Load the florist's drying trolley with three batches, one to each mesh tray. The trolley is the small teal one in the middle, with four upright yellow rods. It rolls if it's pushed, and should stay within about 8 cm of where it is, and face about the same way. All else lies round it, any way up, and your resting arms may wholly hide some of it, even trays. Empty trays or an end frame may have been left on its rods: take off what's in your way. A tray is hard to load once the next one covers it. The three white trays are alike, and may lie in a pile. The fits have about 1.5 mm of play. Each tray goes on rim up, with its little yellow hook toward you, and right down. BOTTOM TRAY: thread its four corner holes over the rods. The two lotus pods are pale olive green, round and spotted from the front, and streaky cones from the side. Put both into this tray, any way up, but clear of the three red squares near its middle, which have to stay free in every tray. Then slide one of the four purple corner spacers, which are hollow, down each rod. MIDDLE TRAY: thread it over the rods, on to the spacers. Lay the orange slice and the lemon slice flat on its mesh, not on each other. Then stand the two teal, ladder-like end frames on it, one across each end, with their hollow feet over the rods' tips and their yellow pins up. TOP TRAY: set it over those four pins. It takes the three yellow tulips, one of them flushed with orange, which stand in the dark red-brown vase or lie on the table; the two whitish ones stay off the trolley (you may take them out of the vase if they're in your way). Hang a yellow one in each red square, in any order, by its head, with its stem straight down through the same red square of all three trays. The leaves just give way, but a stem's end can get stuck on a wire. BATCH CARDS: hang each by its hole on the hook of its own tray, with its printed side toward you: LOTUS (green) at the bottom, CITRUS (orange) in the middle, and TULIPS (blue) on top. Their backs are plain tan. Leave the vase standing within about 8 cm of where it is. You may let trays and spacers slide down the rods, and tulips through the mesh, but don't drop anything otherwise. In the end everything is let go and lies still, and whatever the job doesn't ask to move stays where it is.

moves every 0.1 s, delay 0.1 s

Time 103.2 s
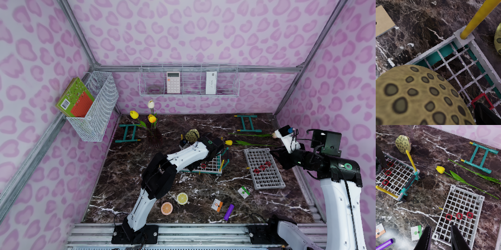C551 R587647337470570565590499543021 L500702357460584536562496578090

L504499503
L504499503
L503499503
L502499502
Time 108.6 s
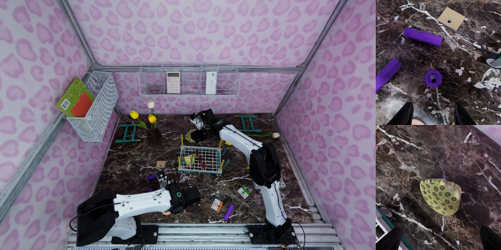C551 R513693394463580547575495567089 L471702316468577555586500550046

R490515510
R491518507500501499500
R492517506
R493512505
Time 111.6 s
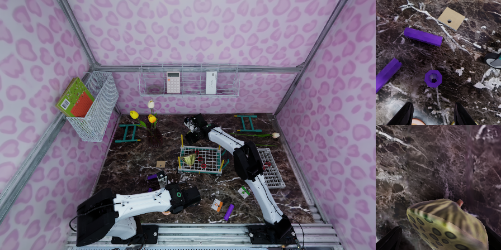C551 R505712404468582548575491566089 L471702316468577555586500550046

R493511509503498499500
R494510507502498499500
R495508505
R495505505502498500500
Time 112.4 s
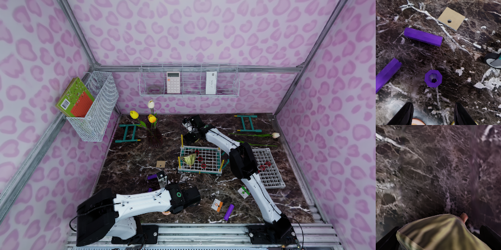C551 R503716407468581549575490566089 L471702316468577555586500550046

R498501501501498499472
R498501501501498499472
R498501501501498499484
R499501500501499499490
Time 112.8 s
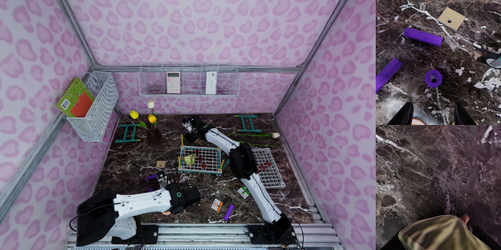C551 R502716408468581549574489566071 L471702316468577555586500550046

R500501500501499500490
R500501500500499500490
R501497498499500499490
R502493496
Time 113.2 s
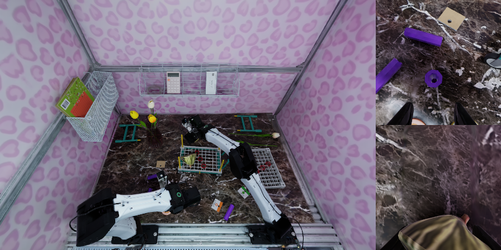C551 R502716408468581550573488567071 L471702316468577555586500550046

R503484494497500499490
R504474494497500498490
R502463497499500500490
R499458501502500502490
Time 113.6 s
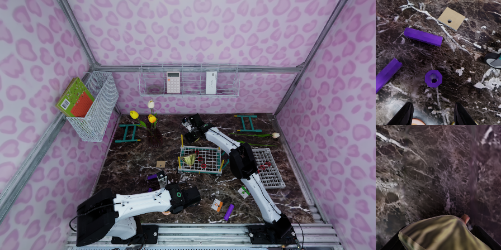C551 R502713407468582548573488567071 L471702316468577555586500550046

R500472500
R502481498
R502487497
R502489497
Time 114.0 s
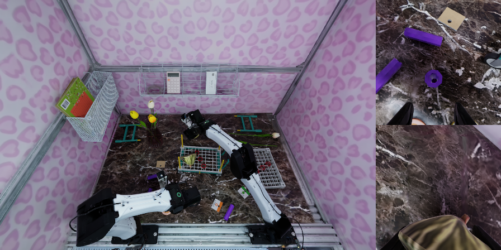C551 R502707408468581550573488567071 L471702316468577555586500550046

R501488498
R501488499
R501488499
R500487500
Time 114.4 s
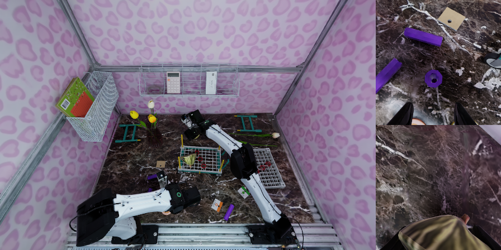C551 R502708407468581549573488567071 L471702316468577555586500550046

R500487501
R500486501
R500486502
R499489502
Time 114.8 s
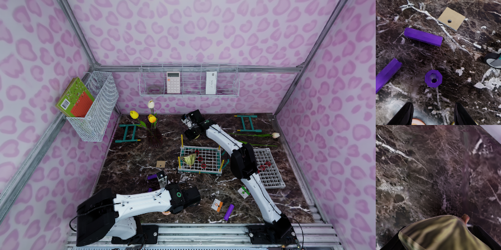C551 R502706407468581549573488567071 L471702316468577555586500550046

R500494502
hold
R501502500
R501502500
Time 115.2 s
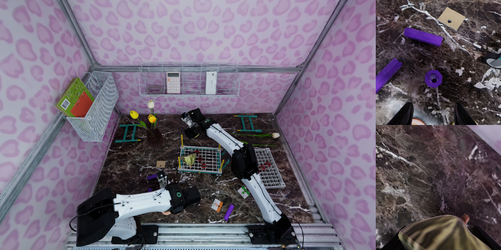C551 R502704407468580550573488567071 L471702316468577555586500550046

R501502500
R501502500
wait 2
R500502500
R500502500
hold
R500502500
hold
R504496496498506500490
R508491492496511500490
R514481486494518501490
R517473481493522501490
R518466477493524501490
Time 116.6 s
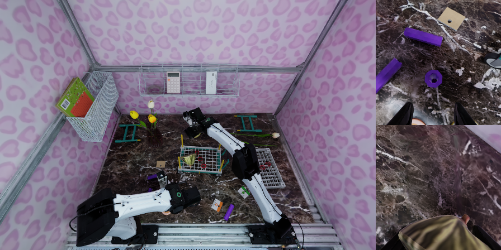C551 R505701406471581550579490560071 L471702316468577555586500550046

R518465476493525501490
R519465475494526501490
R521464475495527501490
R524462473497527501490
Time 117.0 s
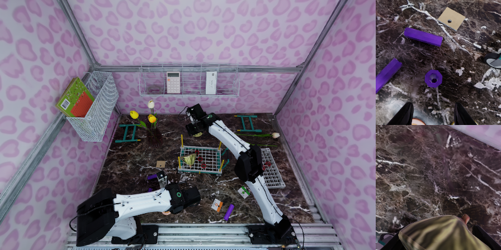C551 R508689400481583552591495542071 L471702316468577555586500550046

R525458473498527501490
R527457472499527501490
R528460472500527501490
R530464471500526501490
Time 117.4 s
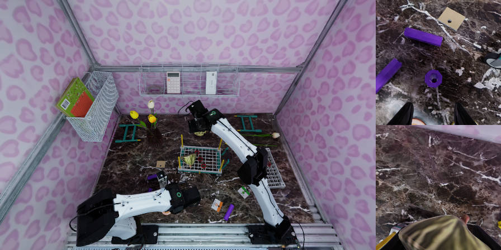C551 R514675393490583555598499519071 L471702316468577555586500550046

R531465470500526500490
R530471471500526500490
R530477471500526500490
R529492471499526497490
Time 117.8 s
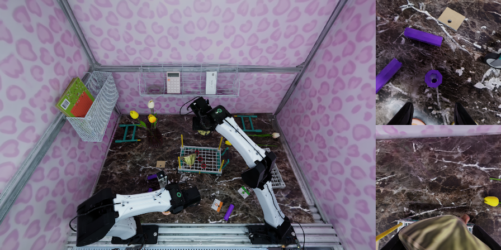C551 R520663385500582557600503496071 L471702316468577555586500550046

R528502471497525496490
R526515472496524493490
R525524473495524491490
R520528478497521491490
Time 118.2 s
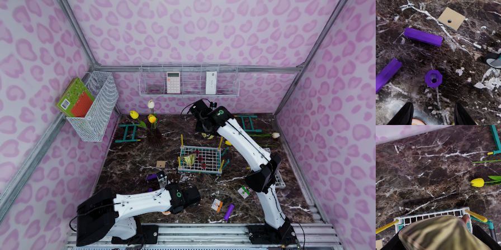C551 R526662376512583554597502475071 L471702316468577555586500550046

R516526482499517492490
R512527488501512493490
R507526495503509496490
R504528500504506497490
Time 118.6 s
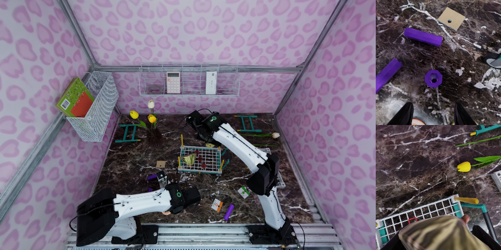C551 R529672370524585547592495462071 L471702316468577555586500550046

R502531503504504497490
R502533503503502497490
R501534503503502497490
R501521503503501497490
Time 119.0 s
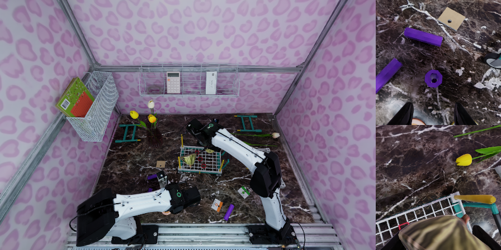C551 R530683369527585546591493459071 L471702316468577555586500550046

R501518503503501497490
R502516503503501497490
R504518500502501496490
R505517499501501495490
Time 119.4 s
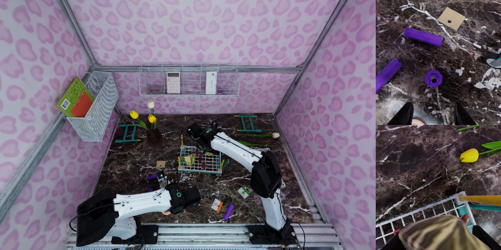C551 R530690369526585547591495459071 L471702316468577555586500550046

R505514500501501495490
R505512500501501495490
R506513499501501495490
R506510498501501495490
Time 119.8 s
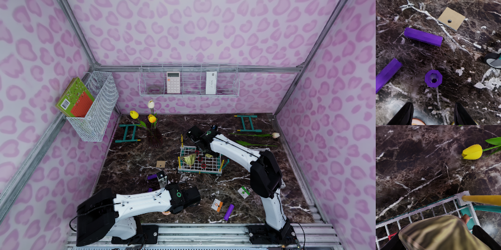C551 R530694369526584547591495459071 L471702316468577555586500550046

R507510498500501494490
R507508498500501494490
R508509497499501494490
R509511496499501493490
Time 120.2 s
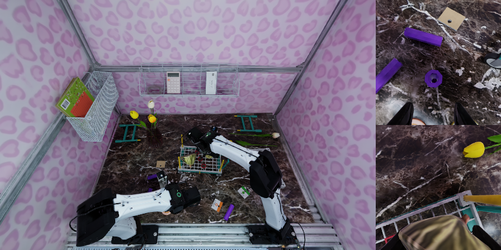C551 R530696369526584547591495459071 L471702316468577555586500550046

R508509496499501493490
R507507497499501494490
R507505498500501494490
R507505498500501494490
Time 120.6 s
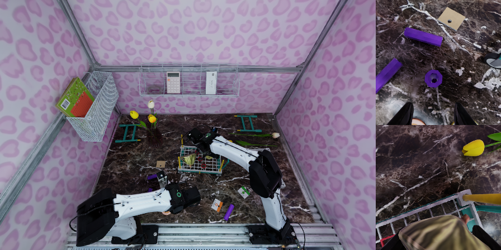C551 R531697369526585546591494459071 L471702316468577555586500550046

R507505497500501494490
R507505497499501494490
R507505497499501494490
R505505497499501495490
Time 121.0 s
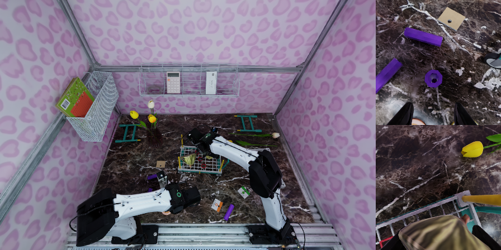C551 R531697369528584547591493458071 L471702316468577555586500550046

R504505498499500496490
R502506499499500497490
R501506499
R500506499
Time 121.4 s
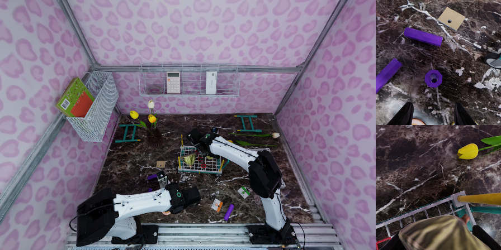C551 R532697369530583547590491458071 L471702316468577555586500550046

R500505499
R499503500
hold
hold
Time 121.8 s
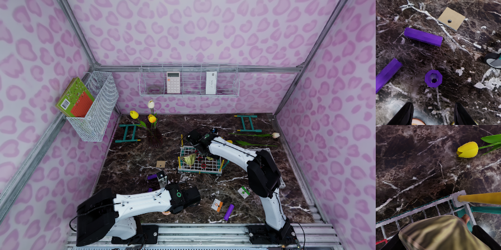C551 R532699368532583547590489458071 L471702316468577555586500550046

hold
R499502501
R498504501
R498506501500500501490
R498508500
R498507500
R499508499
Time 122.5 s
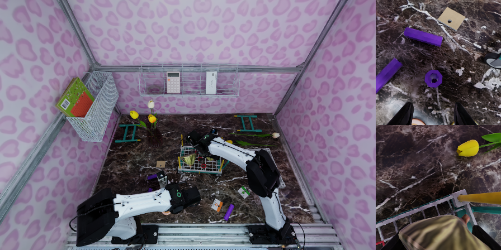C551 R533700368532583546590488458071 L471702316468577555586500550046

R499508499
R499506498500500501519
R498503500500500501519
R498500500501500502513
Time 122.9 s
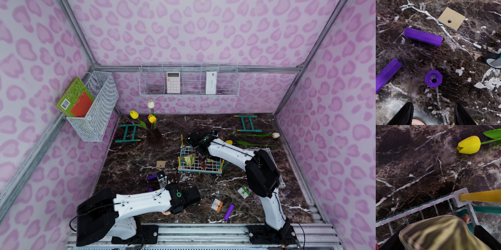C551 R533702368532583546590488458082 L471702316468577555586500550046

R498500501
R498500500
R498499500
hold
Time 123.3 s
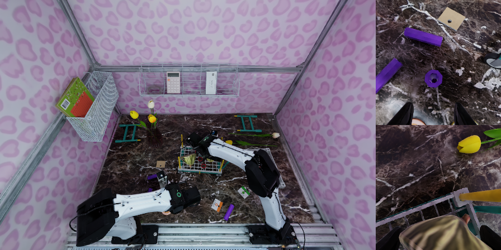C551 R533703368532583546590488458088 L471702316468577555586500550046

hold
R499498500
R499498500
R499498500
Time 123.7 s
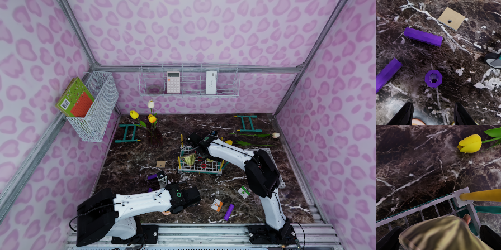C551 R533703368532583546590489458088 L471702316468577555586500550046

R499497500
R499497500
R499497500
R499497500
R499498500
R499498500
R499498500
R499498500
R499498500
R499498500
R499498500
hold
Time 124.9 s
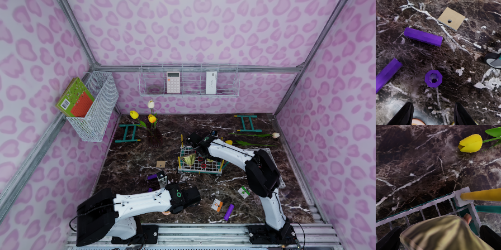C551 R533703367531583546590489458088 L471702316468577555586500550046

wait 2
R500495497499501499500 L501503503501501499500
R500491493 L502506506
R499482486498502498500 L502511511501502498500
R499475480497502497500 L502514514502502497500
R496466478498502499500 L500516515502502498500
R494461477 L500516515
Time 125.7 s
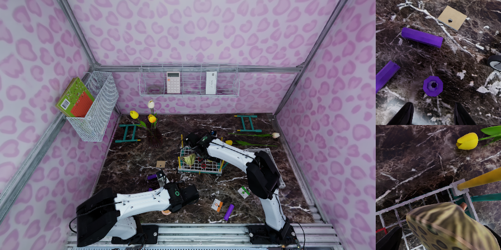C551 R530698364532583545590488458088 L470705318469577555587499550046

R499471483 L502511512
R500471486499501501488 L501510510
R503470486499501503488 L500510509501501500500
R502471488500501503493 L498509508
